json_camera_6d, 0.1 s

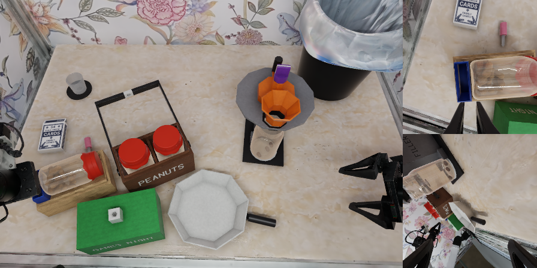R 319 117 606, -71 7 70, 37 88 29, 92. L -366 104 601, -11 12 99, 96 -26 14, 17. Camera 710, -2 -51 -86
{"right": {"position": [0.319, 0.117, 0.606], "rotation": [0.598, -0.461, 0.656, 0.367, 0.885, 0.286], "gripper": 0.092}, "left": {"position": [-0.366, 0.104, 0.601], "rotation": [-0.270, -0.959, 0.090, 0.956, -0.256, 0.141], "gripper": 0.017}}

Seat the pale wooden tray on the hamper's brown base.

{"right": {"position": [0.319, 0.118, 0.606], "rotation": [0.597, -0.460, 0.657, 0.367, 0.885, 0.286], "gripper": 0.093}, "left": {"position": [-0.377, 0.111, 0.612], "rotation": [-0.307, -0.949, 0.069, 0.943, -0.293, 0.157], "gripper": 0.016}}
